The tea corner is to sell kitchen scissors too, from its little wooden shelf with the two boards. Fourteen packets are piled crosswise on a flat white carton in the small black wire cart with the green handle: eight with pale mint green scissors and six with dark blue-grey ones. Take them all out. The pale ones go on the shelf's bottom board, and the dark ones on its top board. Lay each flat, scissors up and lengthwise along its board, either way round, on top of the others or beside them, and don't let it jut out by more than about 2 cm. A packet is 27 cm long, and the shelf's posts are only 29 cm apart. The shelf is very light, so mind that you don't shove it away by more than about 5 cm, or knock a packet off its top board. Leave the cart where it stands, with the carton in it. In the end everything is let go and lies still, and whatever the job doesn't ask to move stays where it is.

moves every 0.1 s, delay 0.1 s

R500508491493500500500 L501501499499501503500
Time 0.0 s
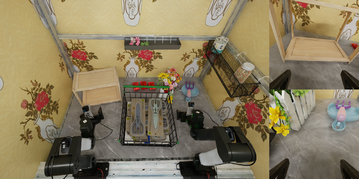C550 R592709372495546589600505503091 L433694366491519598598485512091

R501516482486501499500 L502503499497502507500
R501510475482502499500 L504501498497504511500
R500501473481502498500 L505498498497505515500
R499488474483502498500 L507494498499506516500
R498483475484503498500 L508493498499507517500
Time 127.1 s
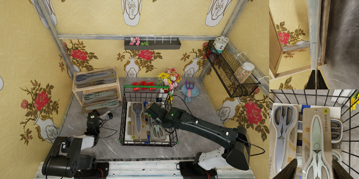C550 R537686346496583555600501505062 L433700370476533591506594467003

R495535513497496500500 L496484533506502500498
R495535511498497501500 L496489534504502500498
R497538510497497500500 L494492540503502500498
R498540506497497500500 L493491542503502500498
R497533501496497500500 L493491542503502500498
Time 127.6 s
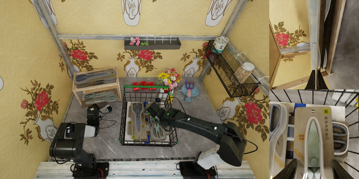C550 R538698351498584554600499505062 L430699382476533591507595468003

R499529498496498499500 L493492541502502500498
R498520497496498500500 L493491540504502501498
R499516496497498500500 L493492539505501501498
R500515495496498500460 L496504527501501500498
R500515494496498499460 L498512517499501500498
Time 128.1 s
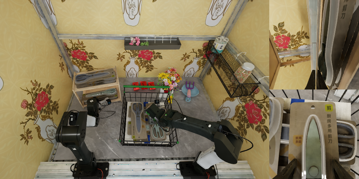C550 R537700352497584555600500505041 L427700395475531592507595470003

R501515493495498499460 L499517506493502499534
R501515493495498499462 L500522501488502498534
R502515492495498498462 L500519501485502497522
R503515491495498498462 L500515502483501496500
R506511490493497496490 L499505505488501496500
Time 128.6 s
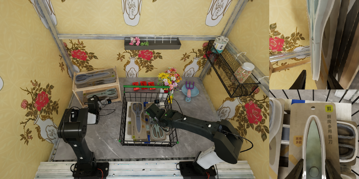C550 R537700353497583555600500505038 L427704396477539589508592461035

R509506488492497494490 L498497505492500497500
R509491489492497494490 L500498496495500498500
R508476491492498495490 L502498489497500498500
R507475493494498496490 L502498488
R499470499498496499490 L506503477497501499500
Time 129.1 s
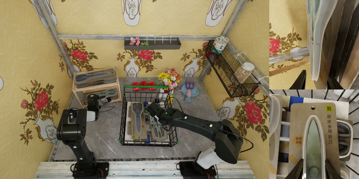C550 R538696351500586550600496507038 L427702396477543587510590459035

R492468502500493502490 L510507468495502499500
R485466503500488502490 L515502467496506499500
R481466504500483502490 L519494474497510499500
R478465503499478501490 L526485475499516499500
R476466503499476500490 L533482471498520499500
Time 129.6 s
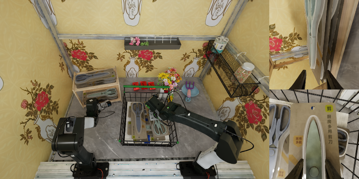C550 R533685353491587549597497523038 L432697385484541590508591460035

R476468502499477500490 L536481468499522499532
R477471501499478500490 L536481470499521499532
R480475499498480500490 L534487472498520500517
R481475498499482500490 L533490472497519500500
R482475497499483501490 L533491471497519500500
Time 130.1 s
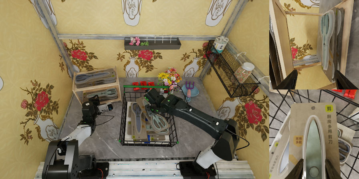C550 R525676354480587544589497546038 L443681376504531595501595469067

R482475496499484502490 L533491472498518500500
R482476496500485502490 L534492472499518500500
R483477496500486502490 L535493473499517500500
R484478496500487502490 L534494474499516500500
R484479495500488502490 L536495475500516500500
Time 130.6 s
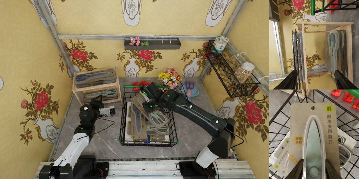C550 R521670354474587541582498558038 L453671368521521595498598479067

R485480495500488502490 L537497475501516500500
R486481495500489502490 L537499475501515500500
R486481495500490502490 L537499476501515500500
R486481495500490502490 L537498477501514500500
R487483495500491502490 L534500479501513500500
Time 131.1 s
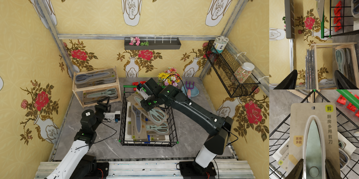C550 R517665355470587538575497566038 L468663359540511591496599490067

R487483494500491503490 L535500479501512500500
R487483494500491503490 L534499480502512500500
R489485494500492503490 L525499485502508500500
R488485494500492503490 L522499487502507499500
R488485494500492502490 L524498486502507499500
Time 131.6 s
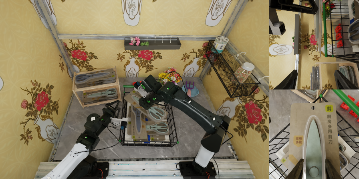C550 R515661355467587536570498571038 L482660352555505583497600496067

R487484496500493503490 L527497485503509499500
R487484497501494504490 L526496486503509498500
R490487495501495504490 L522499495502506499500
R492489494501496503490 L520500501501504500500
R493490495500497503490 L517504509
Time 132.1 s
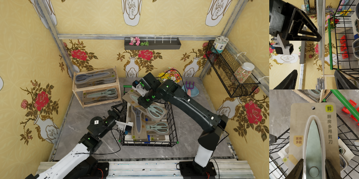C550 R513659355465587534567498574038 L494658347566500576499600500067

R492490495500497503490 L514501512499500501500
R492490495501497503490 L509496509
R492491495501497503490 L507488508
R494493495500498503490 L507487508
R495494497500498503490 L508491508500500500500
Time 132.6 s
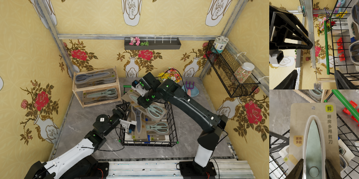C550 R511658354463587534566499575038 L497660351565502576498600499067

R498496499 L508494508
R499497499 L508494507
R500497500 L507495507
R500497501 L506495506
R500498501 L506494506
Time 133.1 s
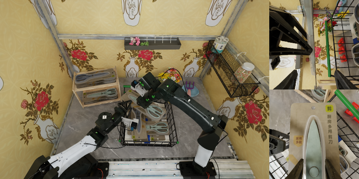C550 R511657354462586533565500576038 L499659352565503576498600498067

R500498501 L505494504500501500460
L504495503500501500460
L503495502500501500460
L503495502500500500471
L503496502500500501482
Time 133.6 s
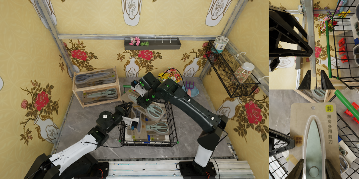C550 R511657354461586533565500576038 L499658353565502576499600499003

L503498502
L503499502
L503500501
R500502499 L502501501
R499503499 L501503500
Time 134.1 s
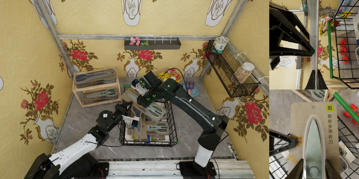C550 R511656354461585534565500576038 L499657354565501576500600499003

R499504499 L501503500
R499504499 L501503500
R499504499 L501504500
R499504499 L501503500
R499504498 L501504500
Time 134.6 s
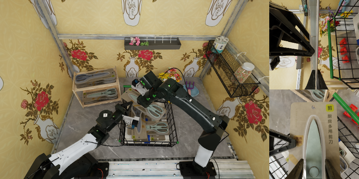C550 R511656354461585534565500576038 L499657354565502576499600499003

R499504498499500499517 L501503500
R500504498499500498517 L501504500
R503500494499500498515 L501504500
R510496494498501497500 L498498499499500497498
R514482496500503500500 L491494499499498494498
R515467497502504502500 L486496499498496494498
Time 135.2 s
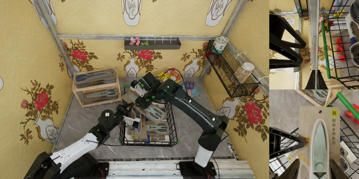C550 R511654352460586533564500577053 L500661354566508575491600497003

R513466500504509504500 L473501498496493494498
R512473503504514504500 L460506498494490495498
R512489502502513501500 L465509498493492495498
R511494501501515501500 L464511498493491495498
R510496500501517501500 L463512497493492494498
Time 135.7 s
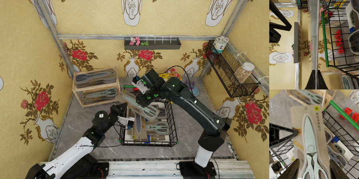C550 R511648352460583540571500570053 L490661354558509581492600494003

R510498498502519501500 L456514497493490494498
R510502497502520501509 L454511497494489493498
R510503497502521502509 L456510496495490493498
R509502499503522503505 L457512496494490493498
R508503500503522503500 L457512497495490493498
